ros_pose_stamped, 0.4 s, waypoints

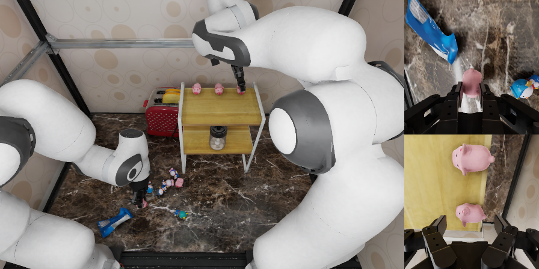R 557 -203 374, 0 -31 -95, 100 7 -2, 71. L 221 174 50, -26 5 -96, 95 -14 -26, 23. Camera -137 -69 892, 64 1 -77, 2 -100 0
right_pose: {position: {x: 0.5572, y: -0.2034, z: 0.3743}, orientation: {x: 0.673, y: 0.723, z: -0.116, w: 0.108}}
right_gripper: {position: 0.0709}
left_pose: {position: {x: 0.2209, y: 0.1738, z: 0.0502}, orientation: {x: -0.750, y: -0.648, z: 0.080, w: 0.106}}
left_gripper: {position: 0.0231}

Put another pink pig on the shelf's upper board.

right_pose: {position: {x: 0.5211, y: -0.2301, z: 0.4189}, orientation: {x: 0.658, y: 0.743, z: -0.075, w: 0.095}}
right_gripper: {position: 0.0712}
left_pose: {position: {x: 0.2502, y: 0.1624, z: 0.1619}, orientation: {x: -0.761, y: -0.626, z: 0.117, w: 0.123}}
left_gripper: {position: 0.0000}
